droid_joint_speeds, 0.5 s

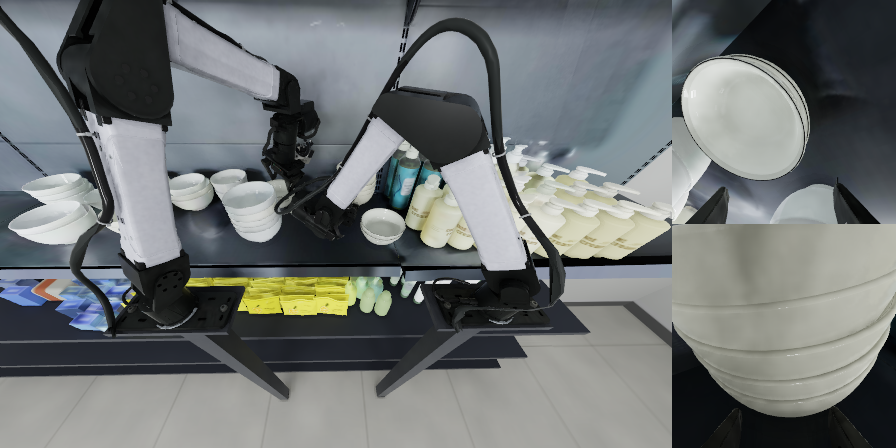R joints 61 130 69 -10 77 76, 339 -42 35, 89 -41 -22, -44 -89 -9, 53. L joints -31 112 91 -68 -17 5, 345 161 105, 18 25 -95, -56 -77 -30, 64. Camera -169 8 394, 74 -2 -67, -2 -100 1

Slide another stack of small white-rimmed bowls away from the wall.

[0.20, -0.12, -0.35, 0.83, -0.08, -0.62, 0.43, 0.03, 0.07, -0.14, 0.23, 0.00, 0.03, 0.49]
